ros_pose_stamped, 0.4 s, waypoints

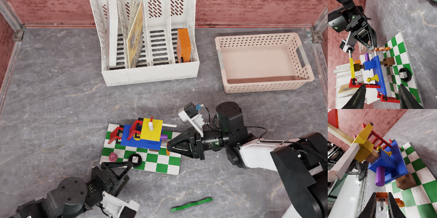R 246 -20 89, -10 97 -22, 70 -9 -71, 17. L 161 100 125, 58 -67 -46, -41 25 -88, 51. Camera 12 -6 847, 42 1 -91, 2 -100 -1
right_pose: {position: {x: 0.2458, y: -0.0198, z: 0.0891}, orientation: {x: -0.711, y: -0.326, z: -0.198, w: 0.590}}
right_gripper: {position: 0.0173}
left_pose: {position: {x: 0.1614, y: 0.1000, z: 0.1247}, orientation: {x: -0.357, y: 0.777, z: -0.500, w: 0.142}}
left_gripper: {position: 0.0514}

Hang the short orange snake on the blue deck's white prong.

right_pose: {position: {x: 0.2456, y: -0.0198, z: 0.0892}, orientation: {x: -0.711, y: -0.326, z: -0.198, w: 0.590}}
right_gripper: {position: 0.0396}
left_pose: {position: {x: 0.1613, y: 0.0998, z: 0.1247}, orientation: {x: -0.357, y: 0.776, z: -0.500, w: 0.141}}
left_gripper: {position: 0.0530}
